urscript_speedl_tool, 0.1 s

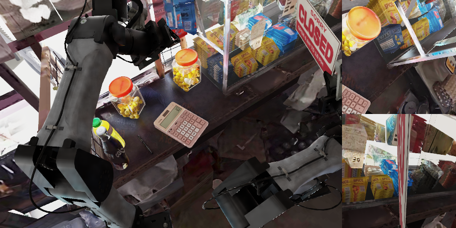R 334 478 401, -9 3 100, 96 -26 9, 1. L -75 393 481, 53 66 54, 79 -61 -4, 81. Camera 713, -13 82 56, 99 15 0

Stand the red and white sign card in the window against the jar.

speedl(in_tool([0.048, -0.003, -0.009, 0.00, 0.05, -0.40]), a=5) # right
rq_move(255) # right
speedl(in_tool([-0.014, 0.105, 0.016, -0.23, -0.11, -0.10]), a=5) # left
rq_move(34) # left
